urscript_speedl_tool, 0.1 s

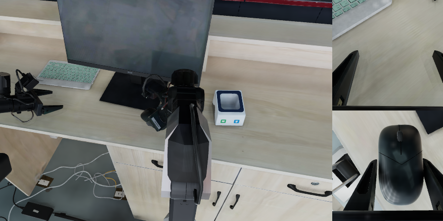R -41 609 475, -49 77 42, 67 3 74, 53. L -417 652 597, 67 47 57, 65 0 -76, 90. Camera 690, -1 77 64, 100 1 0

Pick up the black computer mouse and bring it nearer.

speedl(in_tool([0.050, -0.043, 0.061, 0.14, -0.01, -0.17]), a=5) # right
rq_move(226) # right
speedl(in_tool([0.011, 0.046, -0.003, -0.33, 0.06, 0.16]), a=5) # left
rq_move(39) # left
